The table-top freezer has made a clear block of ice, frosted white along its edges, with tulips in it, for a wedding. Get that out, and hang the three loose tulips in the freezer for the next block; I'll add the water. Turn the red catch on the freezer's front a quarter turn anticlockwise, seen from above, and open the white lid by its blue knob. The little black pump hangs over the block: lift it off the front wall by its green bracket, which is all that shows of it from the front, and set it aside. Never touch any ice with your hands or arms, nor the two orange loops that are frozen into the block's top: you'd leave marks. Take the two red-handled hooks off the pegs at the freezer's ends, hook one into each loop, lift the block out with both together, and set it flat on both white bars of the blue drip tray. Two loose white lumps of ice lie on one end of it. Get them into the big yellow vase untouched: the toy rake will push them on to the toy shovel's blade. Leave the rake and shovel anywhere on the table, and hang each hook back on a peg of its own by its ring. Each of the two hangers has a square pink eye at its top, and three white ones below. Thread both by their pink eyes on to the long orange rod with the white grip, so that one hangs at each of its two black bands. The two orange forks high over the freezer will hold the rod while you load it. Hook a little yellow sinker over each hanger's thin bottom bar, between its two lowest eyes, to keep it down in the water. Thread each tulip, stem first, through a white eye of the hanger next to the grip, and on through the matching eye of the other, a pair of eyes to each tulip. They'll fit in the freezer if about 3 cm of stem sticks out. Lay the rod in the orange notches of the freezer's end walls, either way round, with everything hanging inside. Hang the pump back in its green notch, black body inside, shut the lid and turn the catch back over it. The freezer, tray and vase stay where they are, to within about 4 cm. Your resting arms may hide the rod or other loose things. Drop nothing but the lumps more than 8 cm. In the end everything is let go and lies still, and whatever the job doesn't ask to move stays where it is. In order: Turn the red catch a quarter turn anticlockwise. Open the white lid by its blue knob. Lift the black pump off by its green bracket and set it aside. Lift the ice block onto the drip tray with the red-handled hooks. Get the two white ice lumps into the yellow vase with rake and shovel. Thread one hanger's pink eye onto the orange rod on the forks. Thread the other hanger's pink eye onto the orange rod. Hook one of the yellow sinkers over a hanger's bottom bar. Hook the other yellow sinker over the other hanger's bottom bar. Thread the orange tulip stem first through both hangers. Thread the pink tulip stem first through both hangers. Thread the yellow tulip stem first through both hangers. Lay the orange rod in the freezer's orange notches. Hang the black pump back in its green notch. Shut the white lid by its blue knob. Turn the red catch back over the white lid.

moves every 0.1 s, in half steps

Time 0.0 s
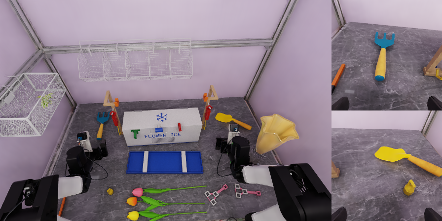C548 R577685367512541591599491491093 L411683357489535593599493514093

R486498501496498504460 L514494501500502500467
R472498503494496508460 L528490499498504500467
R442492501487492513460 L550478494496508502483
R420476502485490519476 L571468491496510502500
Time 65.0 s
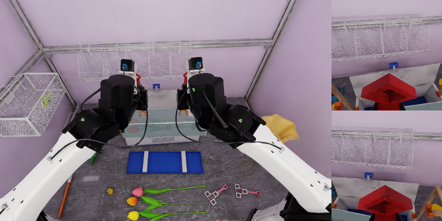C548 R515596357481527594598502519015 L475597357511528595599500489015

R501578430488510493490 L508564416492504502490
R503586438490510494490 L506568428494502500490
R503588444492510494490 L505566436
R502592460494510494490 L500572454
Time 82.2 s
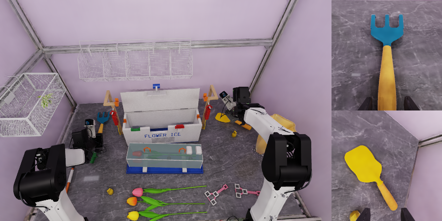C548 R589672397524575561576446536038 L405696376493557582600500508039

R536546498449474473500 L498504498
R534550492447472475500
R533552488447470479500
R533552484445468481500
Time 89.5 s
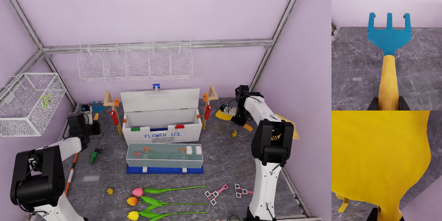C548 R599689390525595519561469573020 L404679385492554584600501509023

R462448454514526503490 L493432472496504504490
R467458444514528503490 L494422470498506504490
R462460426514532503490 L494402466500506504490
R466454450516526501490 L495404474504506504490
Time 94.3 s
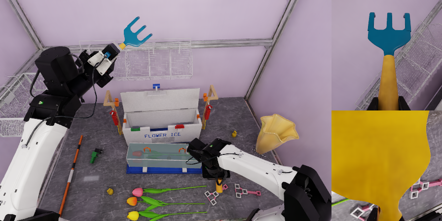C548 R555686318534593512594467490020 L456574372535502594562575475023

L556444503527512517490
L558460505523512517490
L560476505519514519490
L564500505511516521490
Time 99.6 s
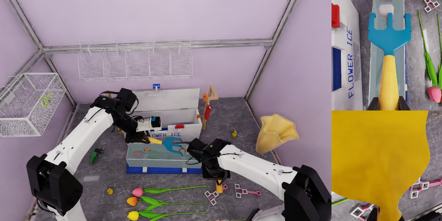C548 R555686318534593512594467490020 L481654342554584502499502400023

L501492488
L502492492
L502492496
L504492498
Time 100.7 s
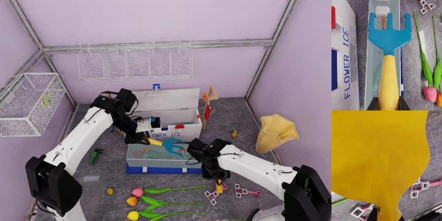C548 R555686318534593512594467490020 L481653340555584500499501400023

R480506499502498498490 L506518500500496504490
R472510499504498496490 L508528500498494506490
R476510501 L504528500498494506490
R482510505504502494490 L502528508500494508490
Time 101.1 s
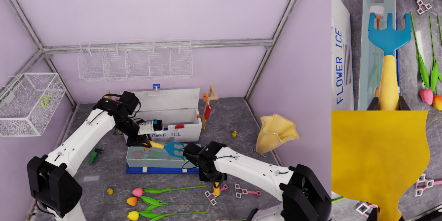C548 R551687316534593514594467492019 L483656338554584497499498400023

R486508509504502496490 L497528512502492508490
R485506511506502496490 L498532510502492508490
R487504513506502496490 L496530510500494508490
R489504515506502496490 L495526512502494508490
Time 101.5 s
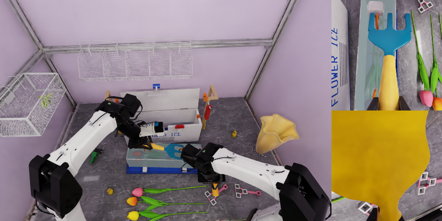C548 R550688315535593514594466492019 L484659337553585497500496400023

R491502518506500496490 L495524514504496506490
R493500518506500498490 L495526514504496506490
R493500518506500498490 L493526512504496508490
R493500518506500498490 L493522512504496506490
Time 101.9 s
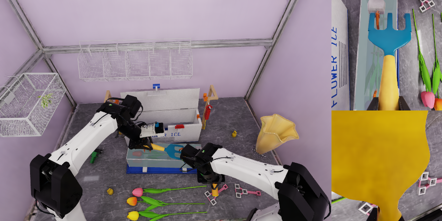C548 R550688315535593514594466491019 L484660338553585497500496400024

R493500518 L493520512504496506490
R495498514 L493516512504496506490
R498498508 L493512512504496506490
L493512512504496506490
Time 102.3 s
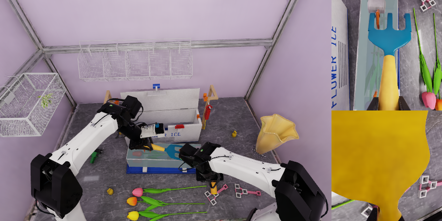C548 R549688317536592516593465491019 L484661338553585497500497400024

L492512510504496506490
L494510508502496506490
L494508506
L494508504
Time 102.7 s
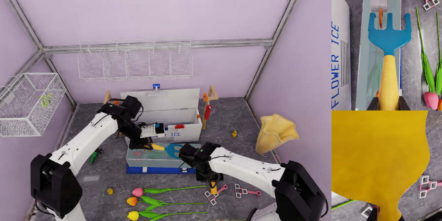C548 R549688317536592516593465491019 L484662339553585499501498400024

L494508504
L494508502
L496506500
L496506500
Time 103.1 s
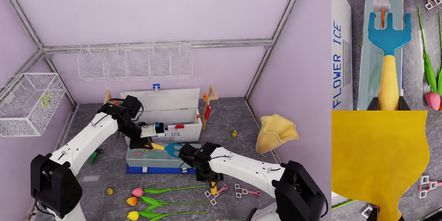C548 R549688317536592516593465491019 L484662339552585500502499400024

L496506500
L496506500
L498504500
L498504498
L498504498
L498504500
L498504500
L498504498
L498504500
L498504500
L498504500
L498504500
L498504500
L500504498
L504504498
L512504499
L520504499
L526504499
L532504500
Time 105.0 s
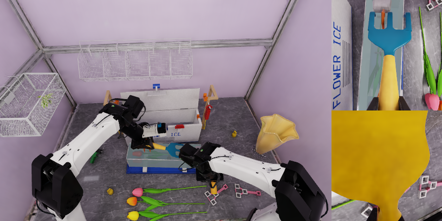C548 R549688317536592516593465491019 L485662339551586501503499400024

L536506500
L538506500
L538504500500502494490
L540504500500502492490
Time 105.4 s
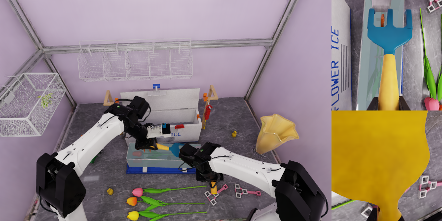C548 R549688317536592516593465491019 L489662339549587501503499400024

L542502502500504492490
L544502502498504492490
L544500502499504490490
L544498500499504490490
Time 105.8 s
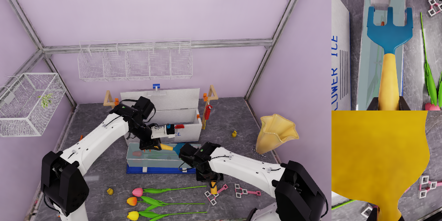C548 R549688317536592516593465491019 L493663339549587500504499400024

L544498500500504490490
L548496500500504490490
L548496500501504488490
L548496500501504488490
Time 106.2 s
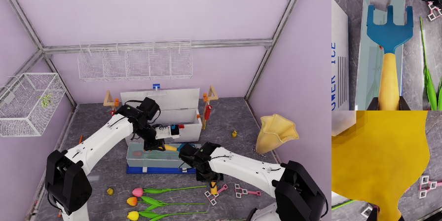C548 R549688317536592516593465491019 L497664339549587500504498400024

L548494500501504488490
L548492502501504488490
L542492502501504488490
L538492502501504488490
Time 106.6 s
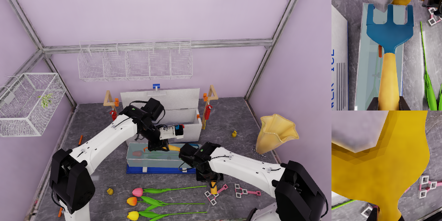C548 R549688317536592516593465491019 L501664339549587500504498400023

L536492502501504488490
L540492502501504488490
L540492500501506486490
L538492500501506486490
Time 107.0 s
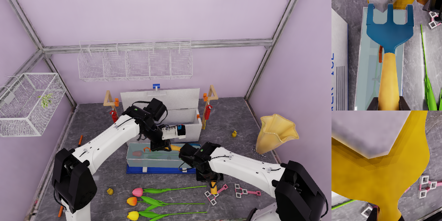C548 R549688317536592516593465491019 L503665339550587501504498400023

L532490500501506488490
L530490499501506488490
L528490499501506488490
L524488499501506488490
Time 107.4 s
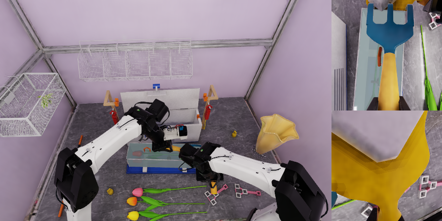C548 R549688317536592516593465491019 L504666339549587500504498400023

L522482501501504486490
L522480501501504486490
L520482501501504486490
L518482499501504488490
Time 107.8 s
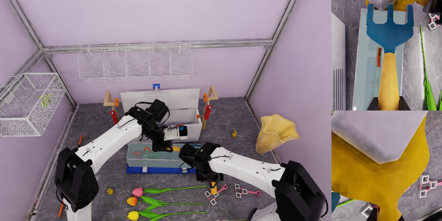C548 R549688317536592516593466491019 L505666339550587499504497400023

L516482499501504488490
L514484501502504490490
L512488503502502492490
L506492502
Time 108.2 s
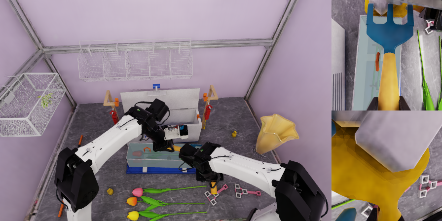C548 R549688317536592516593466491019 L506665338552585498503496400023

L506492502
L506494502
L506494502
L506494502
L506494502
L504494502
L504494502
L504494502
L504494500
L504494500
L504496500
L502496500
L502496500
L498496500
L494494500
L480494501
L468492500
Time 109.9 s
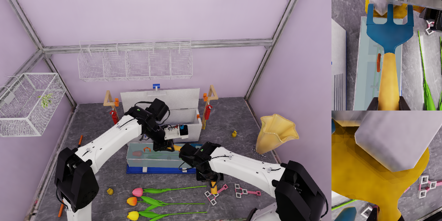C548 R549688317536592516593465490019 L506665339553585499502497400023

L458488496
L446484495
R500500500 L438474491502502506490
R504498498 L436466491501500512490
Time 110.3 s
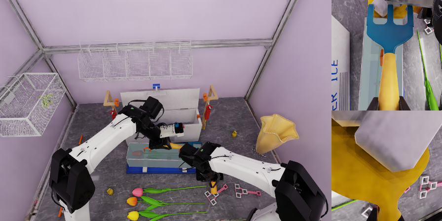C548 R549688317536592516593466490019 L502662340557582499500499400023

R514496501504500498490 L432456493501498514490
R522494501508500498490 L430446489501498518490
R534482506512504499490 L417452484497498520490
R542470508514508499490 L405464479495498522490
